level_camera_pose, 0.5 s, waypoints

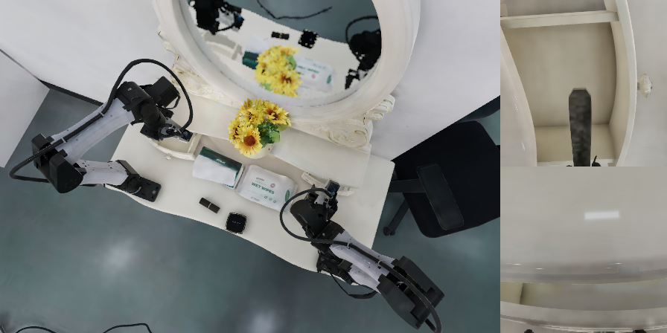R 234 1030 171, 27 57 77, 92 7 -38, 53. L -286 939 351, 3 100 0, -40 1 -92, 8. Camera 1238, -1 97 24, 100 1 0
R558758293527557577592507462053 L428735338503600500460501408008

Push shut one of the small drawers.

R563760296530558576593498464054 L428735338503600500460501409000
